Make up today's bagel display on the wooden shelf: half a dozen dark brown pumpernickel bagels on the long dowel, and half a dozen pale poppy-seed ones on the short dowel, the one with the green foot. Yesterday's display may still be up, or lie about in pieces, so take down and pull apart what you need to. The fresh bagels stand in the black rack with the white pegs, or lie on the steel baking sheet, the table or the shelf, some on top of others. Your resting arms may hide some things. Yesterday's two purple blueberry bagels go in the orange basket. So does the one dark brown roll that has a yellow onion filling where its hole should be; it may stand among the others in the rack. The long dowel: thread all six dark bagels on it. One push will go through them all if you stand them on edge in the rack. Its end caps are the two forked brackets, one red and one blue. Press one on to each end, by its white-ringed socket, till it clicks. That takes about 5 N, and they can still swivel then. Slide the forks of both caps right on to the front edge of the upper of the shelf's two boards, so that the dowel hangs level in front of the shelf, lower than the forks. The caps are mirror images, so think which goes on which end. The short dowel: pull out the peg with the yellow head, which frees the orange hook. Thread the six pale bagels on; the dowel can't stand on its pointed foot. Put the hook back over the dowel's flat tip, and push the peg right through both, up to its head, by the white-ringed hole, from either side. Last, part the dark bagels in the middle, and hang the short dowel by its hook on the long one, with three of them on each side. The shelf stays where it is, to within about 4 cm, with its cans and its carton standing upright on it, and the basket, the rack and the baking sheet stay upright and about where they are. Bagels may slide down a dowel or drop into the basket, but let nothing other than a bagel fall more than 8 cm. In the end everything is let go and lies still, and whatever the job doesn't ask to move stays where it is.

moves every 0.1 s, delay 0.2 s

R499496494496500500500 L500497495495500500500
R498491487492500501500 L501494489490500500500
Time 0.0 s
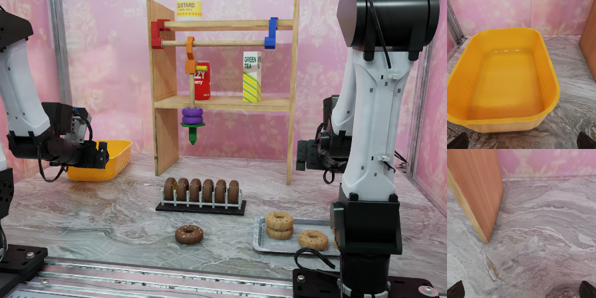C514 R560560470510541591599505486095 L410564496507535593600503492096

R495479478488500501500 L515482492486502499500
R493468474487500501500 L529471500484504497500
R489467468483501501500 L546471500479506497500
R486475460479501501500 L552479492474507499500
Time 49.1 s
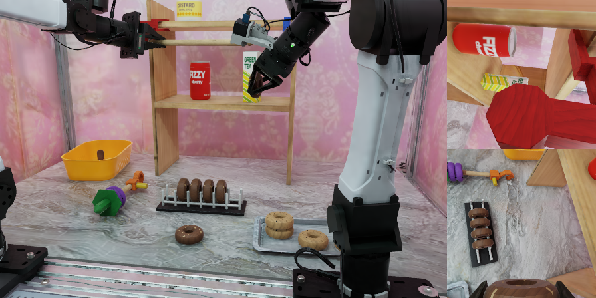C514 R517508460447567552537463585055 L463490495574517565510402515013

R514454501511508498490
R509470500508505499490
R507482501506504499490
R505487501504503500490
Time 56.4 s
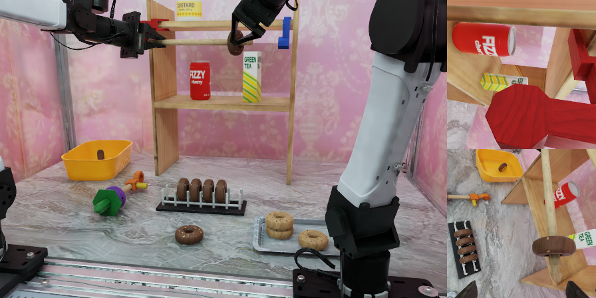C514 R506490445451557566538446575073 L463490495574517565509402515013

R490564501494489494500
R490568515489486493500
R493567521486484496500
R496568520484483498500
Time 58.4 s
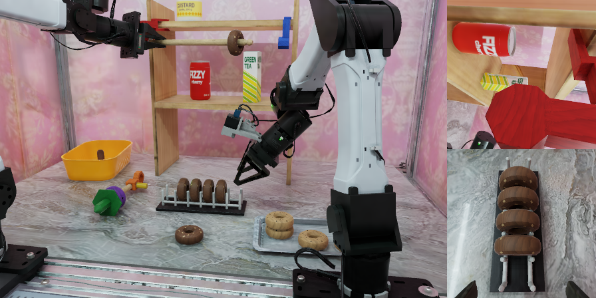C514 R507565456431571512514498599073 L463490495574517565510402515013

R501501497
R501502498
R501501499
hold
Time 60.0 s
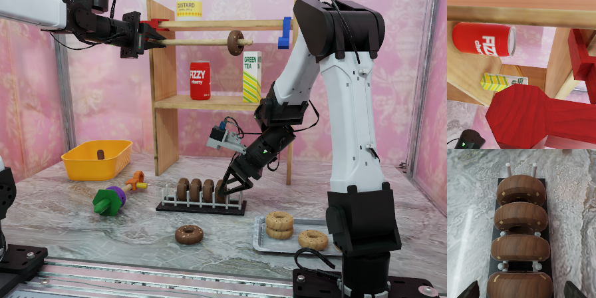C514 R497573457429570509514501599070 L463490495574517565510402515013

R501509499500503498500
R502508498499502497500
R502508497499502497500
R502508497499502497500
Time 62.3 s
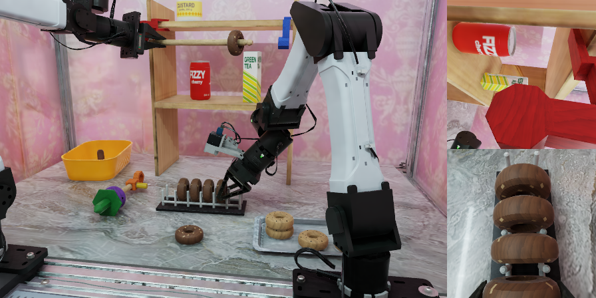C514 R498573455432573508516505599055 L463490495574517565510402515013

R511433495503501499490
R520428487504502498490
R526424483505503498490
R533421484509505497490
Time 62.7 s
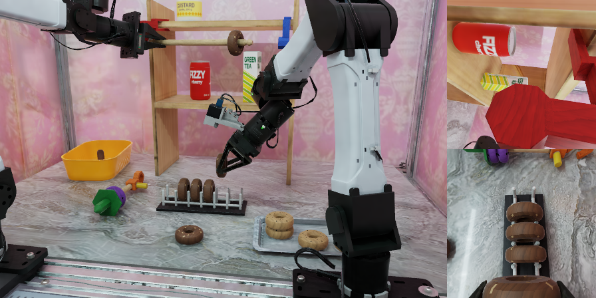C514 R499554455432573510516501599055 L463490495574517565510402515013

R534420485511507496490
R535421492515509494490
R536422499518512493490
R538424508522514492490
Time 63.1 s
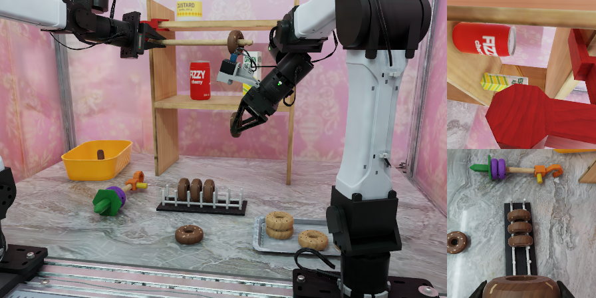C514 R508529452435572524523489597055 L463490495574517565510402515013

R540425514524517492490
R538427516524518493490
R536428515523519493490
R517444515518515496490
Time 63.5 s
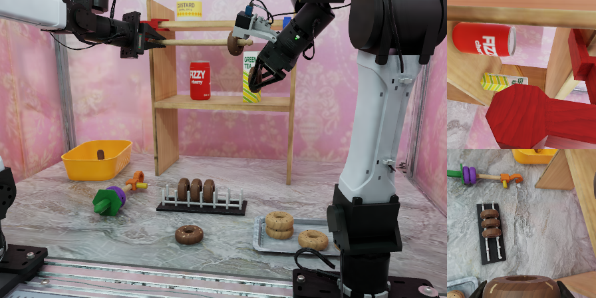C514 R518506456445568549534465587055 L463490495574517565510402515013

R500459515513511498490
R490476513508507500490
R486483514506504500490
R493486513505504501490
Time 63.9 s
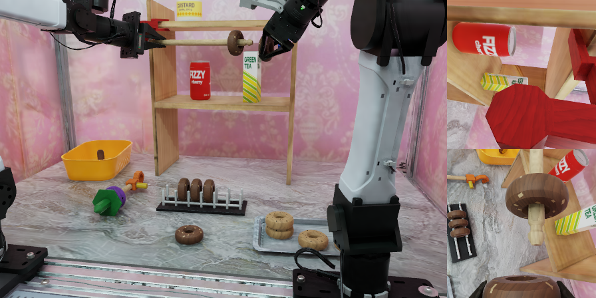C514 R520495459453563561540453579055 L463490495574517565510402515013

R499486511505504501490
R502484508506504502490
R502482507507503502490
R502483506507503502490
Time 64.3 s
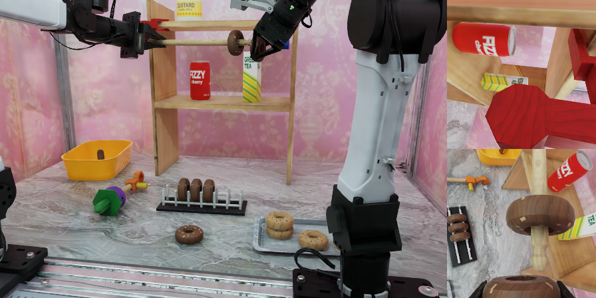C514 R518496461454565561540454579055 L463490495574517565510402515013

R502482506507502502490
R501484505506502501490
R501487503505501501490
R501494502
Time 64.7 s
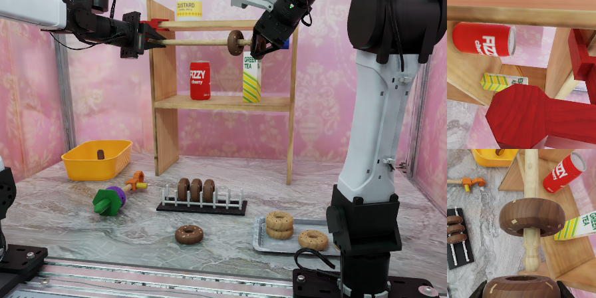C514 R518493462454562564542452577055 L463490495574517565510402515013

hold
hold
R501501498
R501501498
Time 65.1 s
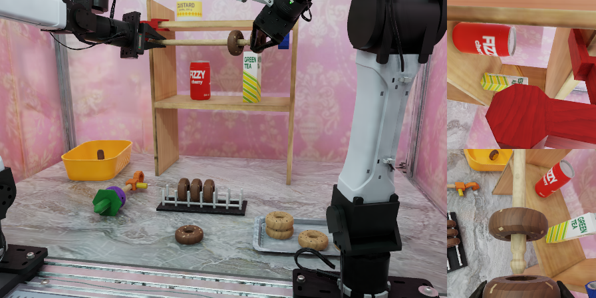C514 R518491463454560566543450575055 L463490495574517565510402515013

R501501498
R500502498
R500502498
R500503499
R500503499
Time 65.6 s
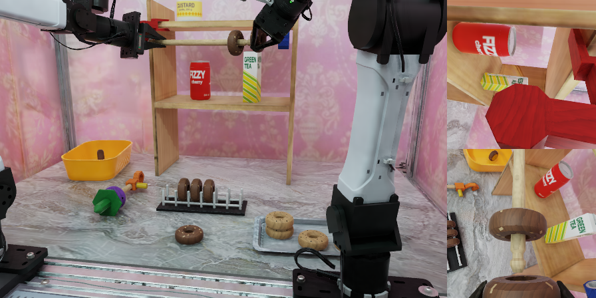C514 R518490463454559566543450575055 L463490495574517565510402515013

R500504499
R500503499
R500502500
hold
hold
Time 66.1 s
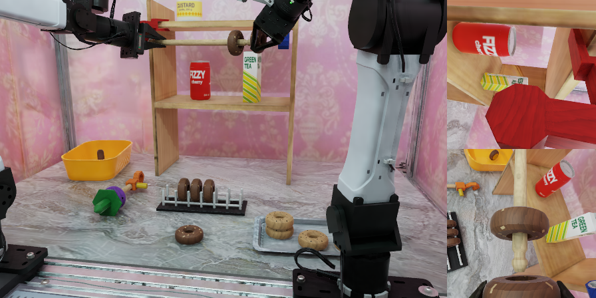C514 R518491463454560566543450575055 L463490495574517565510402515013

R499501500500499501490
R499501500501499502490
R498501500502498503490
R498498501503498504490
R498495502504498504490
R498494503505498505490
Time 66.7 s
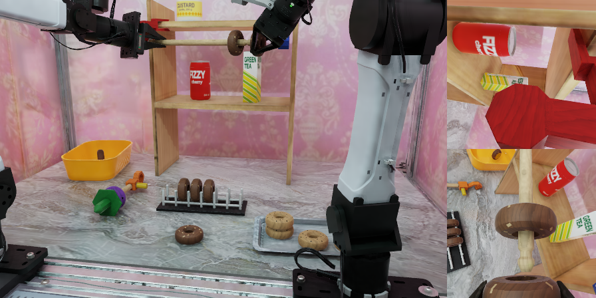C514 R518493462453560565543451576055 L463490495574517565510402515013

R497495503505498505490
R497495503504498505490
R496494503504498505490
R496495503504498505490
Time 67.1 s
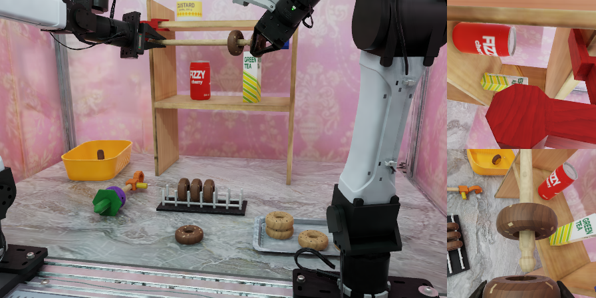C514 R517493462450557565543451576055 L463490495574517565510402515013

R495496504504499505490
R494495505504499504490
R488493508503500504490
R483493511502500503490
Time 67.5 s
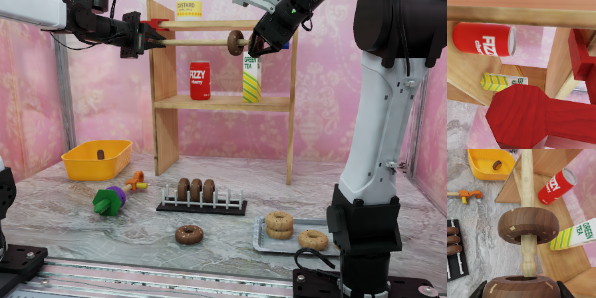C514 R517493463448554566543450575055 L463490495574517565510402515013

R480495513
R479496515
R478494513502499503490
R479493509502497503490 L504498498
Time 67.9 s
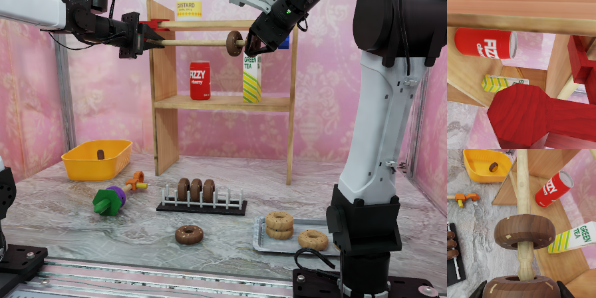C514 R515493466450554567545450574055 L461491496573518567510402515013

R481493507502497503490 L504498498
R485493508501499503490 L502498499
R486493509 L500498500
R487494510 L500498501
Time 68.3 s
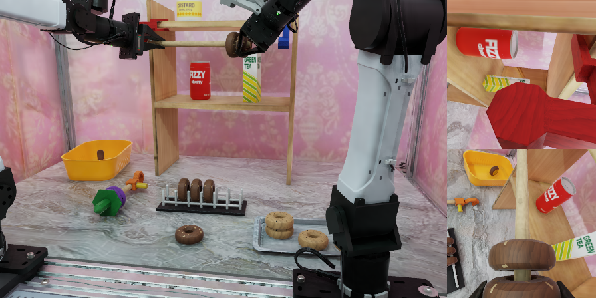C514 R510493467447553567544450575055 L462491495573518565511402515013

R488494510 L500498501
R490495509 L499498501
R492496507 L499498501
R494496506
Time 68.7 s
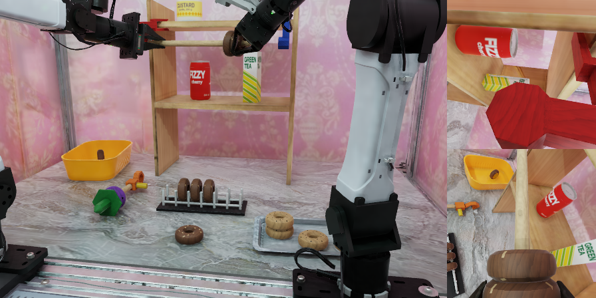C514 R507493468447552566544450575055 L462491495574518565510402515013

R495496505
R495496505
R495497505
R496497505
